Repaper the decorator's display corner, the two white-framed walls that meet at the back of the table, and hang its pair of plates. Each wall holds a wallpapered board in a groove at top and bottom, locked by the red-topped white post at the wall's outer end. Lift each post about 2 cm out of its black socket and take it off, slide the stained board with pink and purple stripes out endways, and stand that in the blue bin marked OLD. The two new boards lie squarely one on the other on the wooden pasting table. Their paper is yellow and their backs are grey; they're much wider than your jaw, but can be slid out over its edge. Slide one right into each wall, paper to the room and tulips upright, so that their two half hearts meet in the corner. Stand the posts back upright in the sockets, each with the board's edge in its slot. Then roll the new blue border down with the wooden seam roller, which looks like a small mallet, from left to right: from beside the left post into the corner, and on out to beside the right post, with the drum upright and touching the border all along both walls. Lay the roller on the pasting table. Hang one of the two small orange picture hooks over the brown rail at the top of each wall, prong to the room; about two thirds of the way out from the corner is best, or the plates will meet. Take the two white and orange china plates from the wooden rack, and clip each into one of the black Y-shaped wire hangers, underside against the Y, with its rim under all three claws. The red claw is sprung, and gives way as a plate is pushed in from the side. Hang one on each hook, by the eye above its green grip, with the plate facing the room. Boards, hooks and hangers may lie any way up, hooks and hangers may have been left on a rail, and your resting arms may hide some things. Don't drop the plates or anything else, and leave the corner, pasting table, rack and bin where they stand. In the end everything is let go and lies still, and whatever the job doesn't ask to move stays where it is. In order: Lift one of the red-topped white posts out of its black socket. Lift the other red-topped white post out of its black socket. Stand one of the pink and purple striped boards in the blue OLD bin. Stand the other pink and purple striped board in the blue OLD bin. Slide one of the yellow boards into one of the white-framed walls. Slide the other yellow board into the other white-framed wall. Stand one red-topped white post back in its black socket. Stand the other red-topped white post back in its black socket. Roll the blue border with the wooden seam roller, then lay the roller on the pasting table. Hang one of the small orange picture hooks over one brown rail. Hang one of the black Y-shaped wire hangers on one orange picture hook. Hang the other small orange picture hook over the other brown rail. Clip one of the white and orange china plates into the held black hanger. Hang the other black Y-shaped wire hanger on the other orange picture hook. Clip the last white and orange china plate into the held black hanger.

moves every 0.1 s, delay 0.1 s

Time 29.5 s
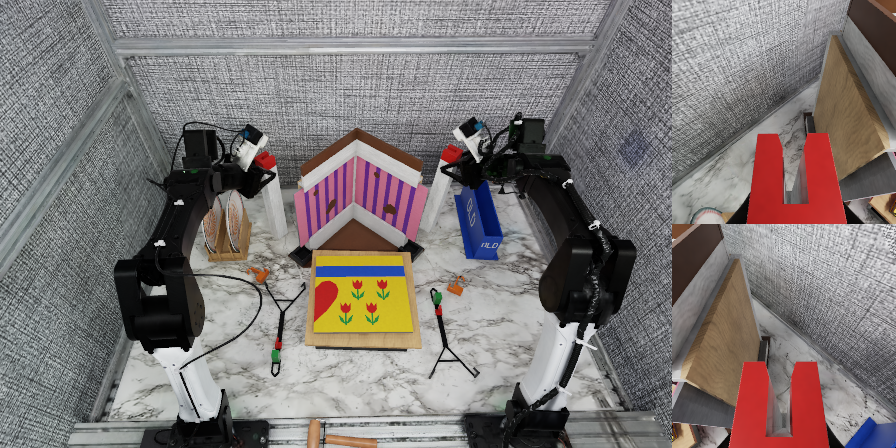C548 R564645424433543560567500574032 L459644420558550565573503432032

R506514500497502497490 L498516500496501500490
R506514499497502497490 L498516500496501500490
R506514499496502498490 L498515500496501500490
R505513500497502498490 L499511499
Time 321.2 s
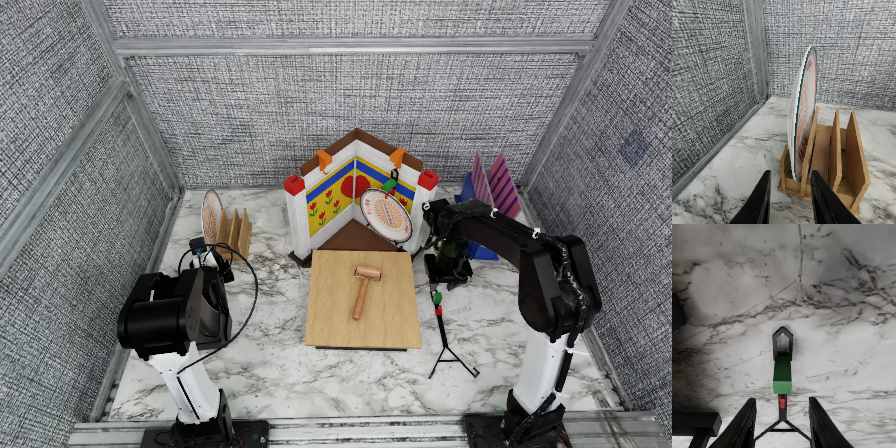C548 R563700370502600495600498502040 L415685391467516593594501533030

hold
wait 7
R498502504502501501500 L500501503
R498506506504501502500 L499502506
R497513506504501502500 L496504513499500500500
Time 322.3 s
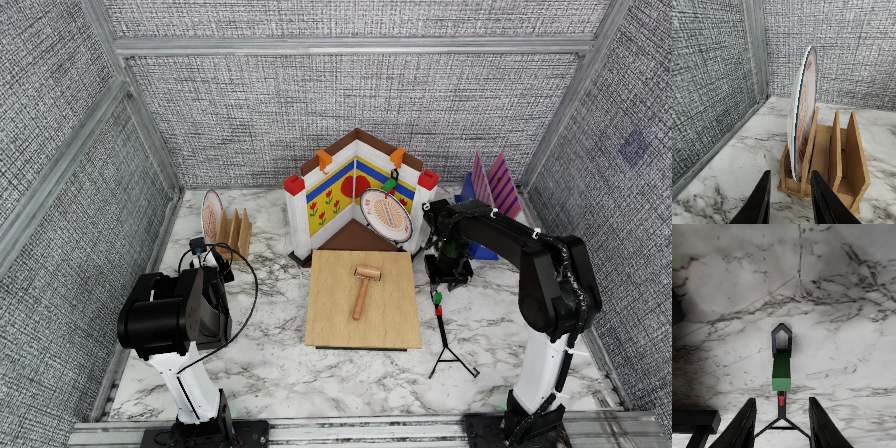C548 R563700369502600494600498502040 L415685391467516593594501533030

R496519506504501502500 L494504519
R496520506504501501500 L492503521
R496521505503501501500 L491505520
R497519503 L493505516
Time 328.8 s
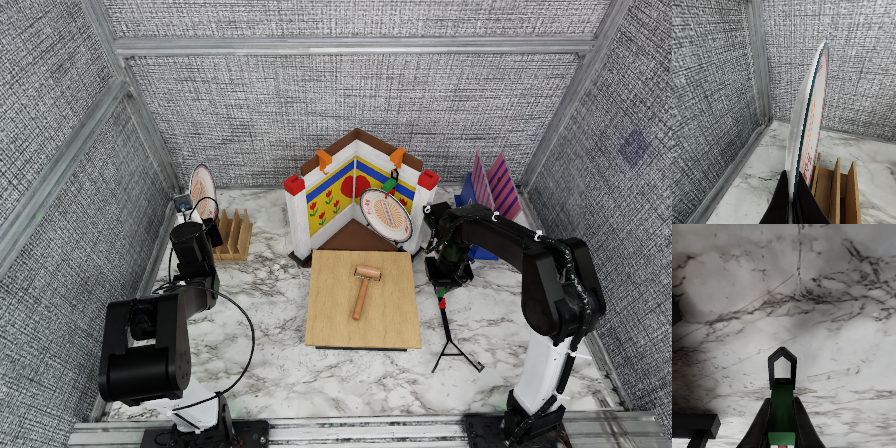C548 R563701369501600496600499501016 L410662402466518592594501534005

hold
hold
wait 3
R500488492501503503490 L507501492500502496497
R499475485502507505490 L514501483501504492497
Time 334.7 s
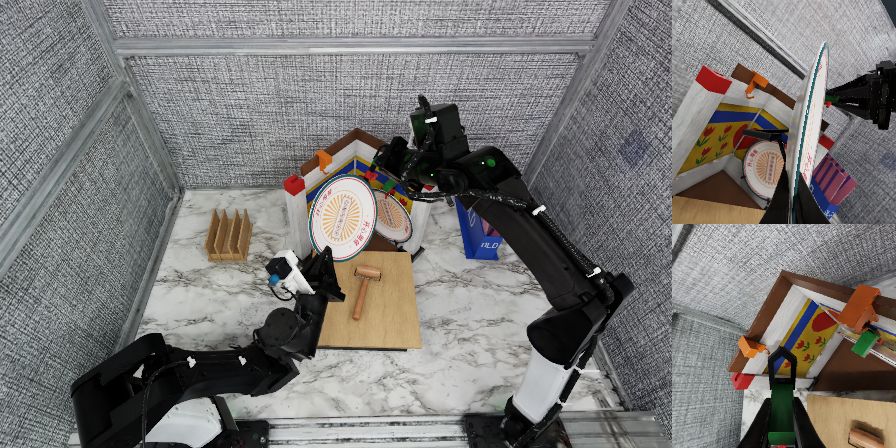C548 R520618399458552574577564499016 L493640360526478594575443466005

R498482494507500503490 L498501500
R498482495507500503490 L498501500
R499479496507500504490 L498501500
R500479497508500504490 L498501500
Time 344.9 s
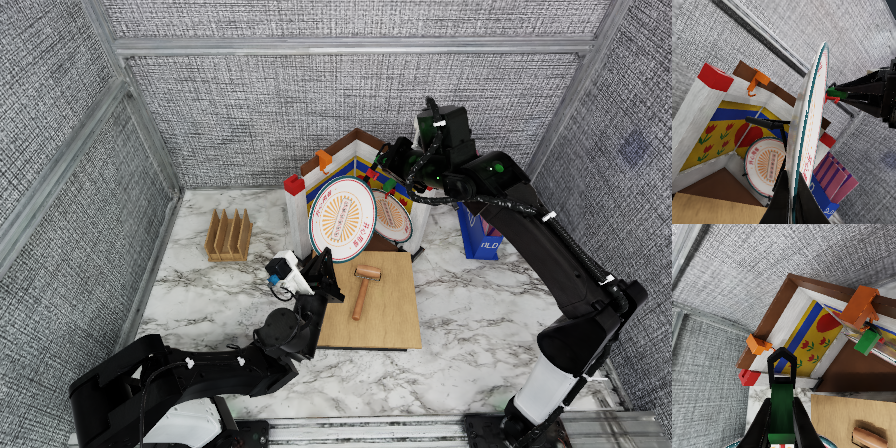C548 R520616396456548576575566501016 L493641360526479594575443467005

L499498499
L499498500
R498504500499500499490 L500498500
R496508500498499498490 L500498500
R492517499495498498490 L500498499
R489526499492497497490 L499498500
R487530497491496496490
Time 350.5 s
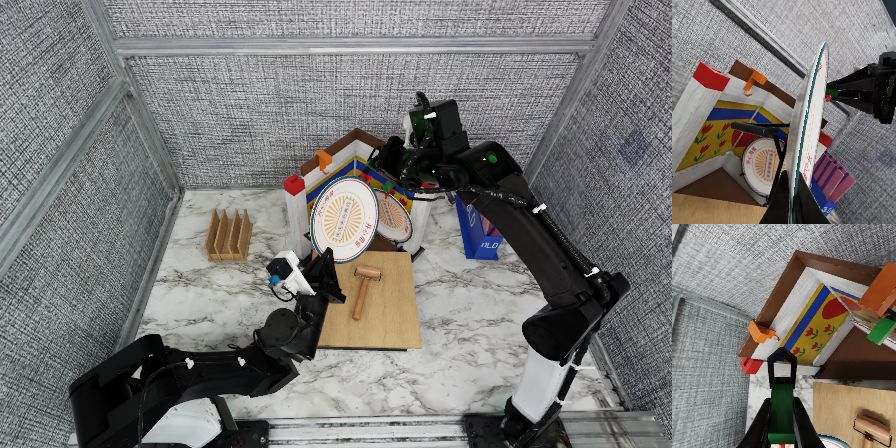C548 R516617395452554569576565502016 L494641359527479594575443466005

R510491504504503499490
R508491503503502500490
R507492503503502500490
R506493503
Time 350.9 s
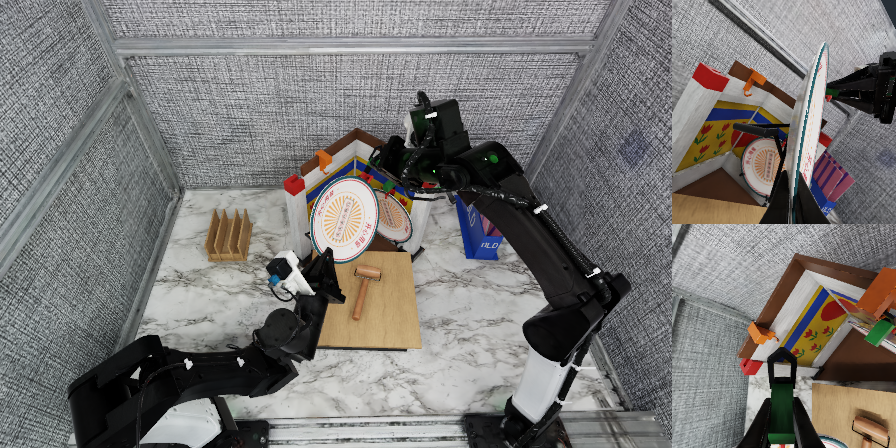C548 R517617395452554569576565502016 L494641359527479594575443465005

R504494503
R503495502
R501496501
R500496501
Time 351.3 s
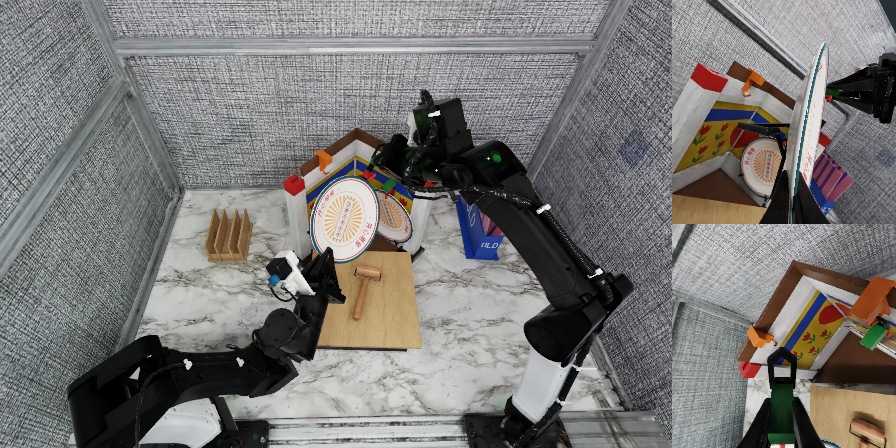C548 R518616396453553571577564502016 L494640359528478594574443465005

R500496500
R499497500
L499502501
L499502501
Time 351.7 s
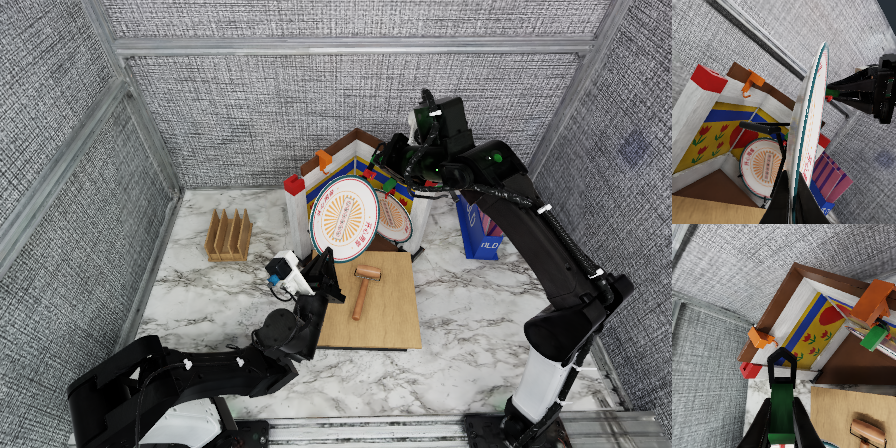C548 R518615396453553571576564502016 L494640359528478594574443465005

L500502501
L500502500
L500502500
L500502500
L500502500
L500502500
L500502500
R499500498500501501490
R498502496
R496504493499502501490
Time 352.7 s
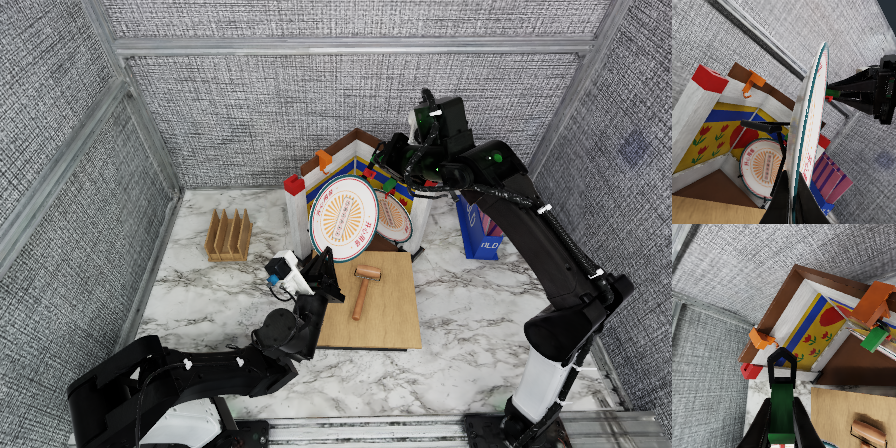C548 R519615396454552572576565503016 L494640359527478594574442465005

R494509489497501500490
R492514486495500500490
R489522481491498498490
R488529475487496496490
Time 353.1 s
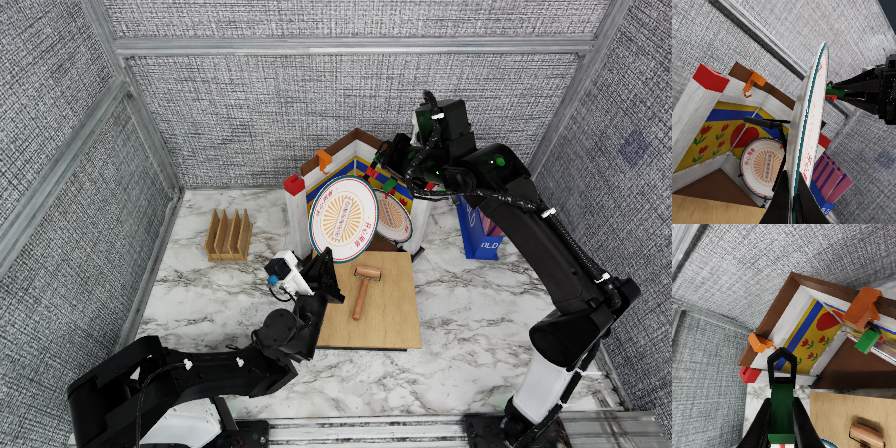C548 R520614396457551575577564501016 L493640359527478594574442465005

R482534473484493496490
R479537472482491496490
R478537474482491496490 L501498500
R478536476483490496490 L500497500
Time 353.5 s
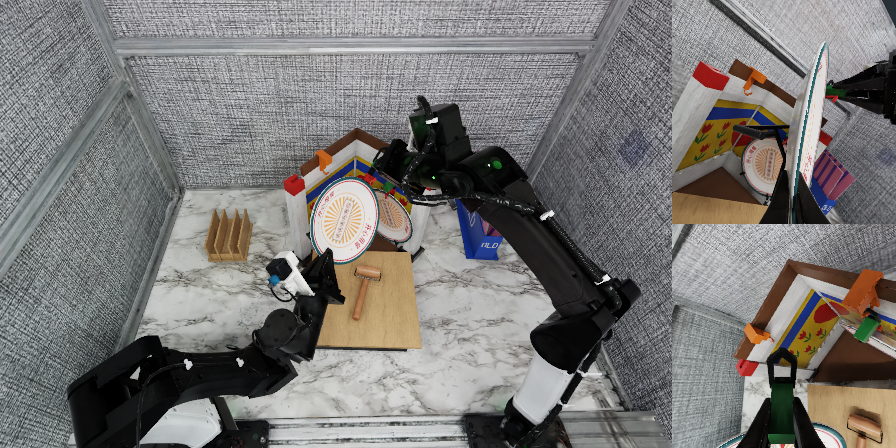C548 R519616393458554573578562499016 L494641359528479594575444465005

R476538475482490496490 L499497501
R475540475482489496490 L498498502
R476540476482490496490 L497498502
R479535477485490496490 L497498502500498498497
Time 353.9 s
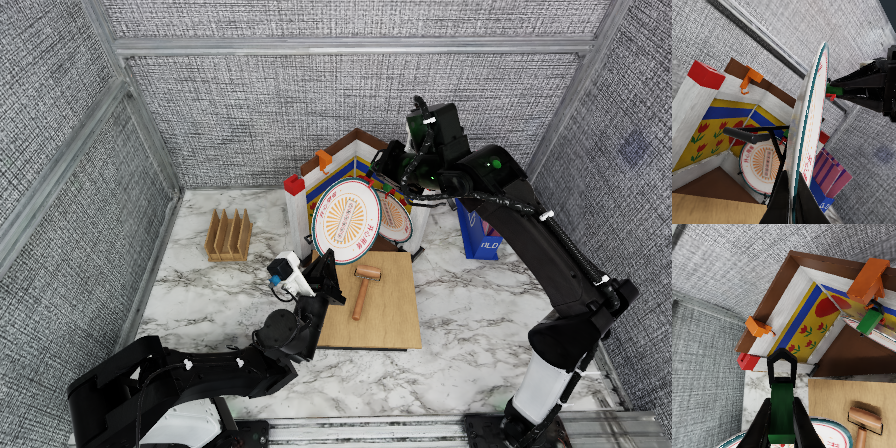C548 R517616391457555571578562499016 L495641359530479593574444464005

R481530477487491496490 L497498502500498498497
R482530478487491496490 L497498502500498498497
R482530478487491496490 L497498502500498498497
R482530478487491496490 L497498502500498498497
R482530478487491496490 L497498502500498498497
R482530478487491497490 L497498502500498498497
R482530478487491496490 L497498502500498498497
R482530478487491496490 L497498502500498498497
R482530478487491496490 L497498502500498498497
R484524481489492500490 L497498502500498498497
R485517485492492503490 L497498502500498498497
R489513488494493506490 L497498502500498498497
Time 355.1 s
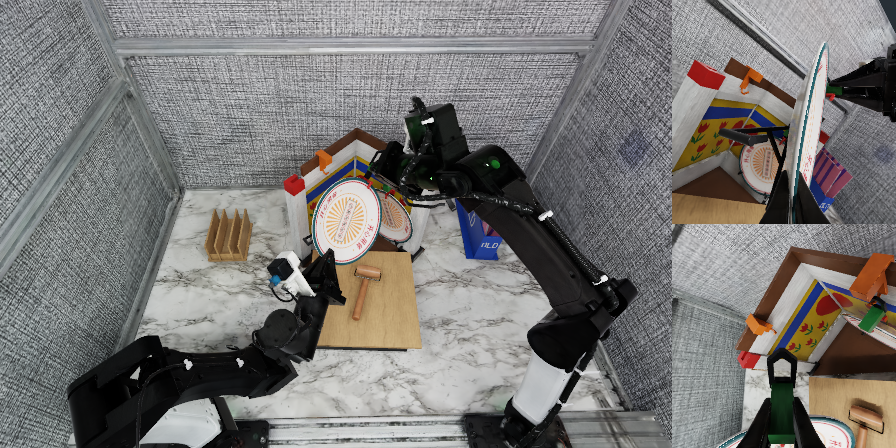C548 R517617391456555571578562499016 L494641359529479593575444464005

R493509492496494509490 L498498501
R499506494497496510490 L499497501
R503504496498497510490 L499497501
R506505498497498508490 L499498501
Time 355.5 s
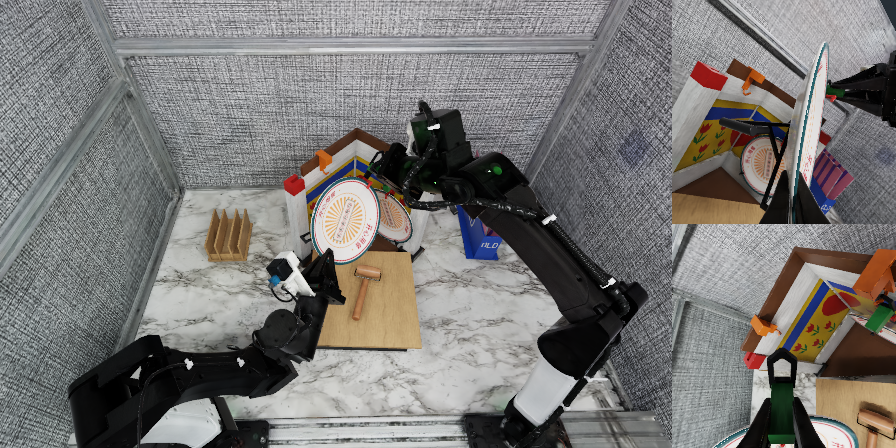C548 R517617391452551571573568501016 L494641359528479593575444464005

R511507500497500505490
R510512504495499499490
R508518505493498493490 L498500500
R505516507492496491490 L498499500
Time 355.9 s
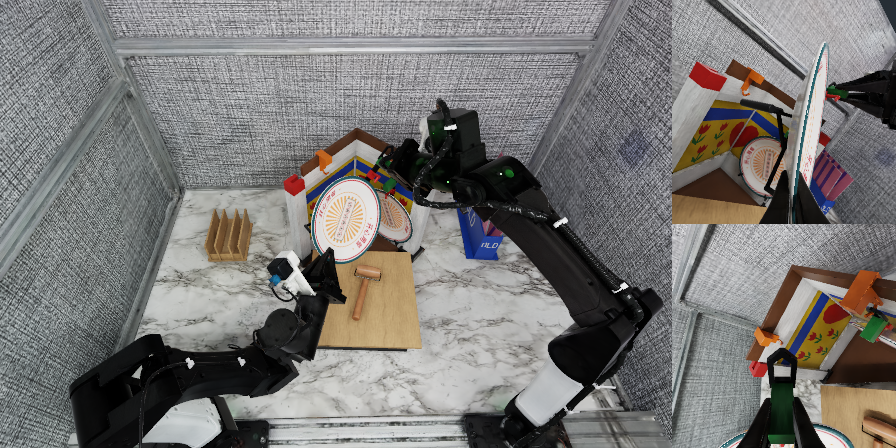C548 R522614393451547574569572500016 L494640359528478593574443464005

R505515510493496490490
R505514511494497492490 L499504500
R504512510495498494490 L502505499500500504497
R496517504494497495490 L503505498500502504497
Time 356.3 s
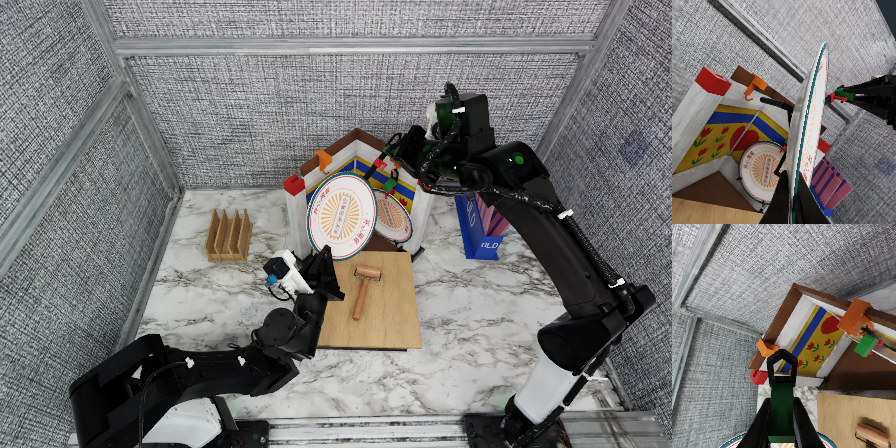C548 R525609396453547575572570501016 L493639360525477594573440466005

R491522501493496496490 L504505498500502504497
R488528499492496496490 L504506498500502504497
R487529499492496496490 L504506498499502504497
R487530498492496496490 L504506499499502503497
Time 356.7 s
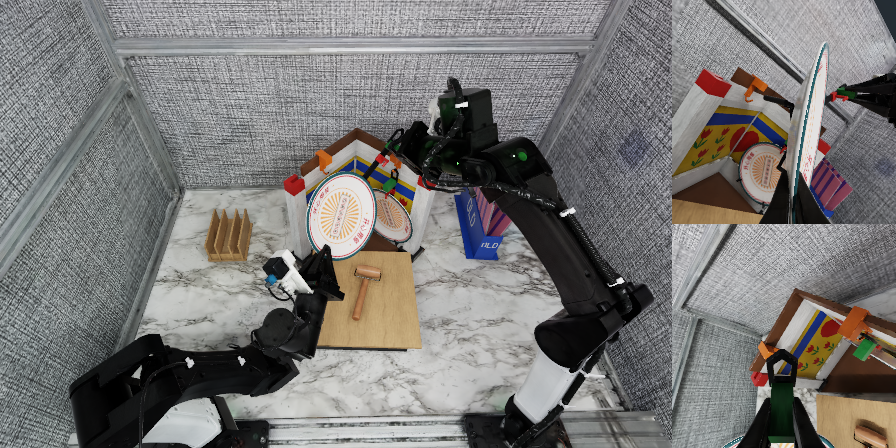C548 R525608397454546576572569502016 L493639360525476594573441466005

R487532497491496496490 L504505499499502503497
R487531497492496496490 L503505499499501503497
R488528497492496497490 L503503499
R488526497492496497490 L502501499
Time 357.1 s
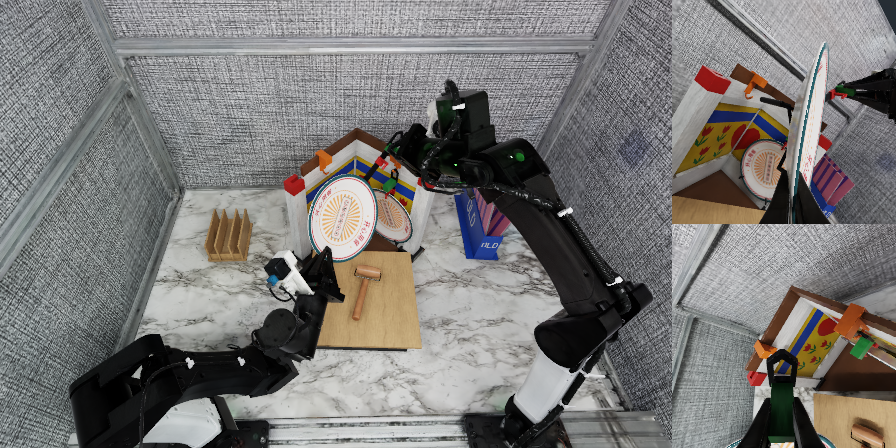C548 R525610397455548575573568501016 L493640360526478594574443466005

R488523496493496498490
R488523497493496498490
R488523497493496498490
R488522497493496498490 L500498500
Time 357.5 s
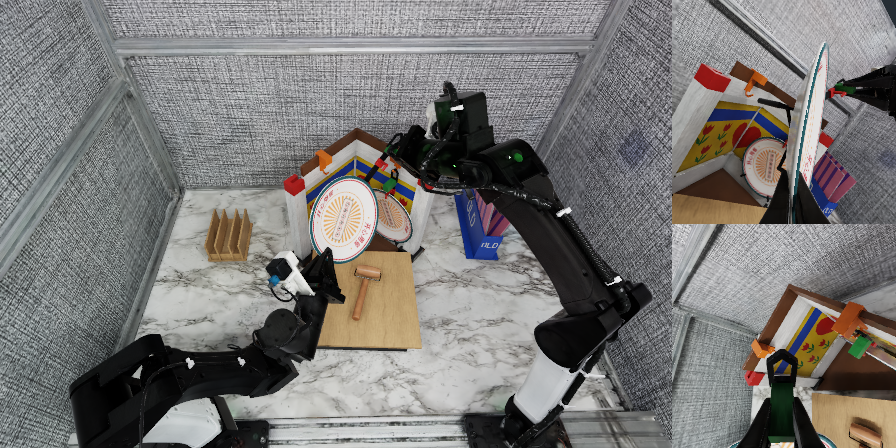C548 R525610397455549575574567501016 L494641359527479594575443466005

R489520497494496499490 L500497500
R490518497494496499490 L499496500
R494515498495497499490 L499494500502501497497
R499508500497499500490 L499492499502501496497
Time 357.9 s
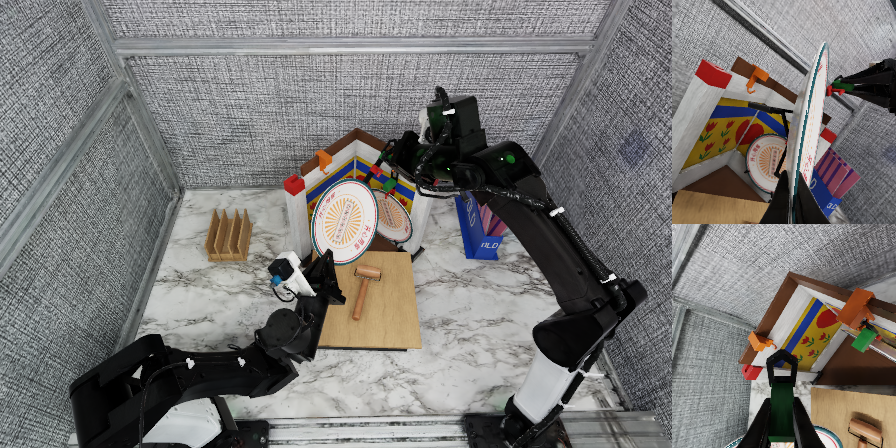C548 R522614396453551572575567501016 L494642360527481594577445467005

R501505500 L499491499502501495497
R502503500 L500491499502501495497
R503502501 L500491499502501495497
R503500501 L500491499502501496497
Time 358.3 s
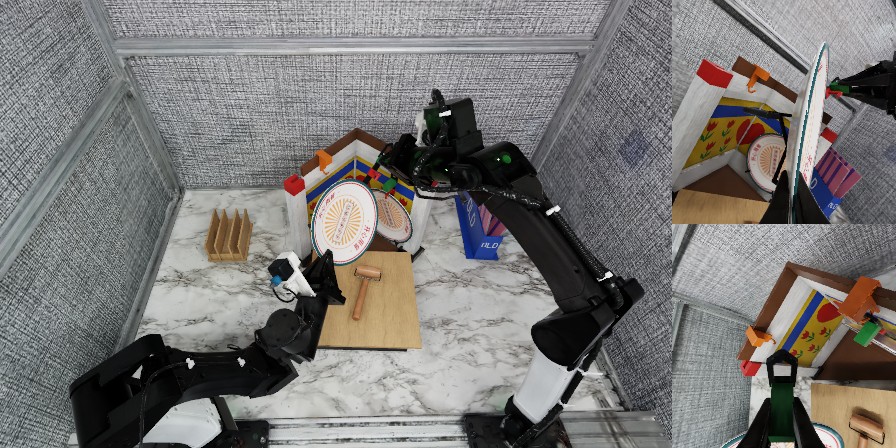C548 R521616395452553570574567501016 L494643360527481594577445467005

R503499502 L500492499502501496497
R504498502 L500493499502501497497
R504497503 L501494499502501497497
R503497503 L502495499
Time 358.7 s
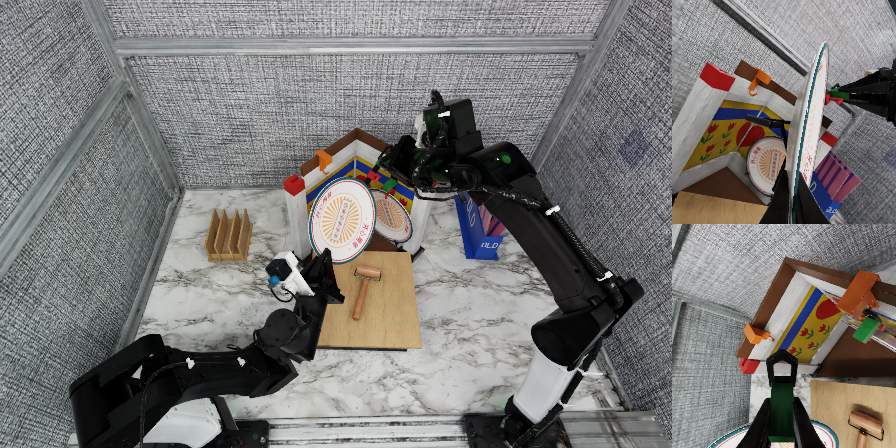C548 R521617395451554569574567500016 L493642360526480595576444467005

R503496503 L502496499
R502496503 L503496499
R502496502 L503497499
R501496502 L503498499
